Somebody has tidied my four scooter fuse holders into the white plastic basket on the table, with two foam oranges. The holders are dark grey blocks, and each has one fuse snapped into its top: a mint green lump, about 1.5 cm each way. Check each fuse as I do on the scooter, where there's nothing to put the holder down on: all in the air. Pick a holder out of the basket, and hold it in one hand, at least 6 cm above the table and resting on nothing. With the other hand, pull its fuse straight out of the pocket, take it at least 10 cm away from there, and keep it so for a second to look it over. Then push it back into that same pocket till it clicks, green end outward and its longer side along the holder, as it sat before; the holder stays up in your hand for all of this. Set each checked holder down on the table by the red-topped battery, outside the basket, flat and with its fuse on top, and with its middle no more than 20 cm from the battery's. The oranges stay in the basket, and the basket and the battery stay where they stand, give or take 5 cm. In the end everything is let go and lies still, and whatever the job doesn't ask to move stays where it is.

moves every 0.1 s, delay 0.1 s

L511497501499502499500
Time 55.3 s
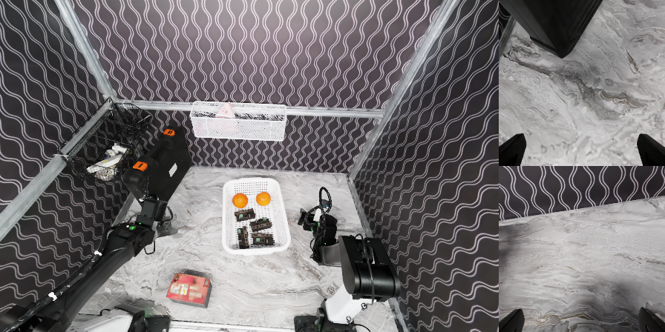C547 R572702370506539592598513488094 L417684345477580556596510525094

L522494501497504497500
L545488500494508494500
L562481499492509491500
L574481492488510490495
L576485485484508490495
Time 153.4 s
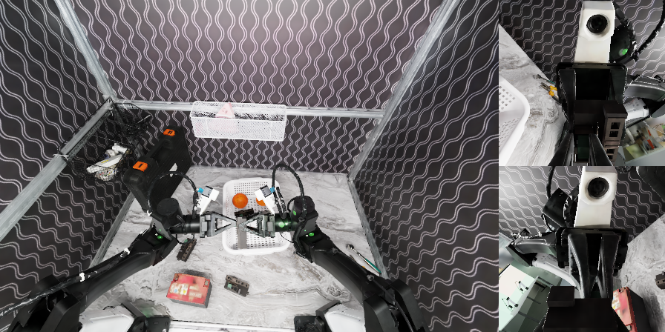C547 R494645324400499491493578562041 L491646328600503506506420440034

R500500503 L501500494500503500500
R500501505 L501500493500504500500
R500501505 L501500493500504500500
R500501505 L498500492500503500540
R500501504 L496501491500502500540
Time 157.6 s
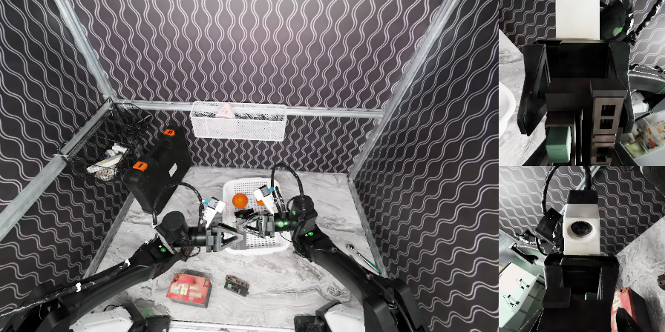C547 R493644324400498491493578563058 L496648317600502504504421439042

R508502500500500500524 L490502500499498501490
R514502501500500499524 L480502500499497502490
R512504509505503497512 L465508502497489507490
R506505513510505494500 L454516503495482513490
R495507515515505489500 L450531502491478519490
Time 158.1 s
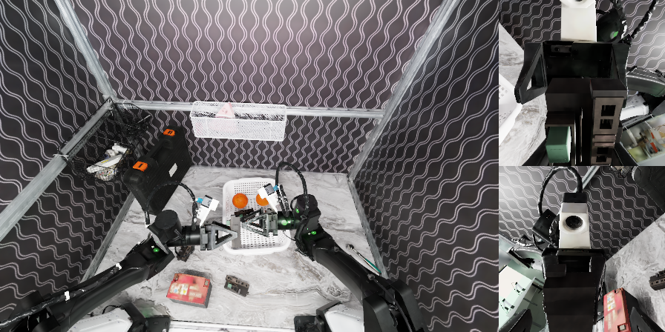C547 R496645327400500495497576565081 L488646318599505511511421440042

R488508519519507486500 L449545504488475524490
R485519521520506481500 L447560504484474530490
R483533521519505477500 L443568502483473534490
R486542522519503472493 L437568498482474538490
R489545522520501469493 L431564494482476540490
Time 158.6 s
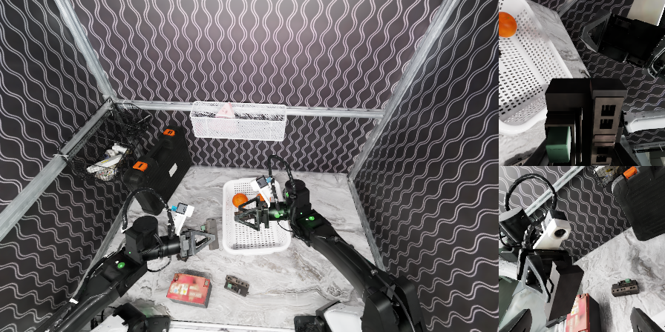C547 R490648338403523507518552584077 L467660320582541540555426461042

R494546523521497466489 L426560491481479543490
R498549524522494464493 L423561487478482545490
R504553526520490462490 L422560483475487546490
R509554526519487461493 L422558479472492546490
R514555528516484460491 L423556476468497545490
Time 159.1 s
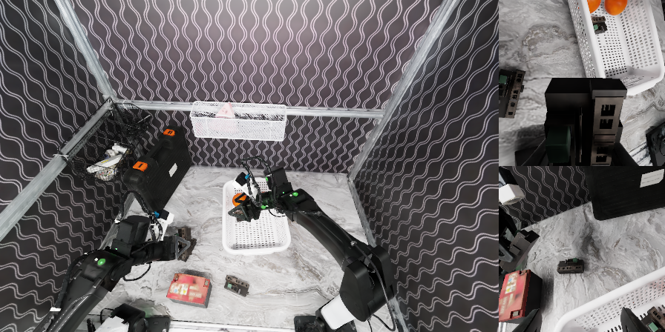C547 R488662354419558513527517595060 L440677320541583539591459491042

R517555528514481460494 L424553473465502543490
R522556527510478461500 L429557471465506537490
R526557524507476462500 L434561470467508531490
R530555518503475465500 L454562473475508522490
R532552512499475468500 L471564475482507514490
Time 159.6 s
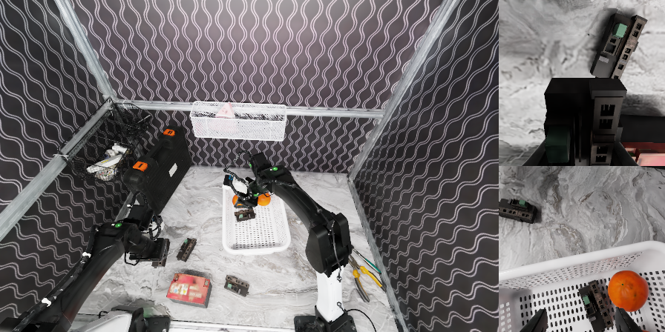C547 R491678369445583510508493599056 L419697317507600505600493498042

R534546506497477473500 L484553481491506509490
R534542502495479476500 L490541489496503505490
R532536496493482480500 L492529493499502504490
R527530494492484483500 L493524493498501504490
R524525490492487486500 L493519489497500503490
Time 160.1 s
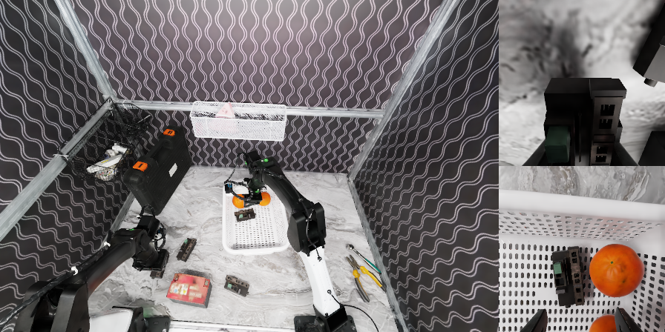C547 R499692378468595503482491598056 L417713316503600501600498492042

R522522488491489488500 L494517487496500503490
R517516486491493491500 L494513485495500503490
R513511487492495494500 L494510484494499503490
R510509485492497495500 L494508483493499503490
R509507485492498496500 L494508481493499503490
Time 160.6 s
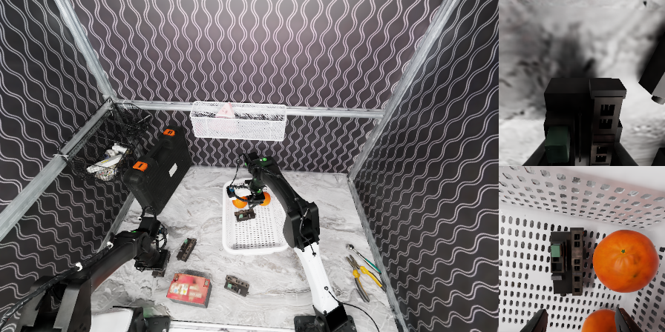C547 R502695378475597500475494597056 L417715317503600503600498492042

R508507486492499497500 L494508481493499503490
R507507486492499497500 L494507481493499503490
R506506488493499498500 L495506483494499503490
R504505491494500499500 L496503487495500502490
R502502494497500500500 L498502491496500501490
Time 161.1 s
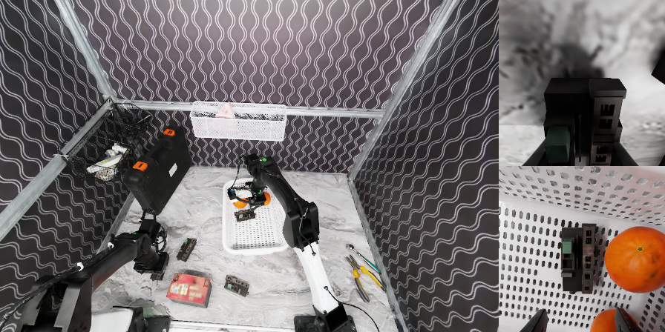C547 R504696375478597494474500597056 L416716313500600499600500493042

R500500497 L499501495
R498499498 L500500497
R498499498
R498499499
R499498500
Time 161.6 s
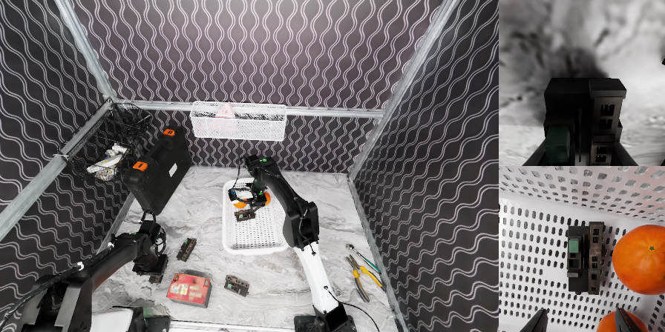C547 R504697375478597493474501597056 L415716312500600497600500493042

R499497501
R499497501
R499496502
R499496502
R499496502
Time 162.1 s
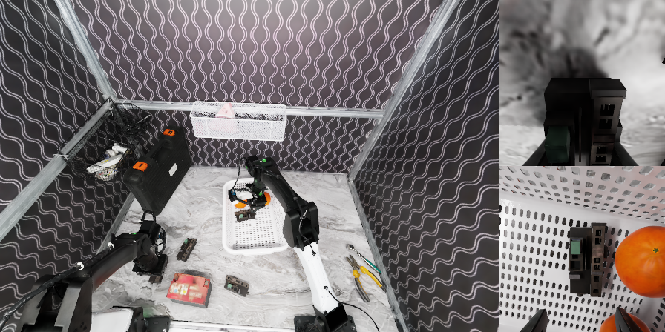C547 R504698374477597492474502597056 L415716312500600496600500493042

R499495501
R499495501
R500496501
R500496501
R500496500
R500497500
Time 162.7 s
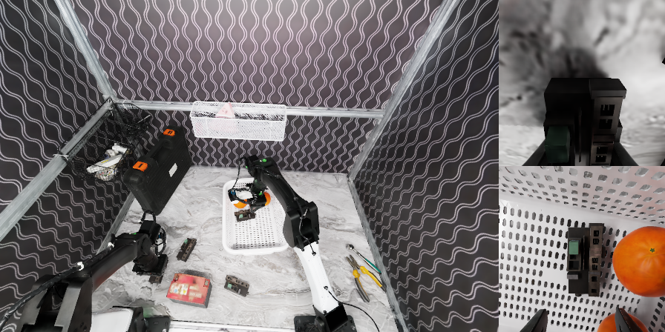C547 R504697375477597493474501597056 L415716312500600496600500493041

hold
hold
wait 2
R500509499499501499500
R500517499499503499500 L499499499
R499525499499503499500
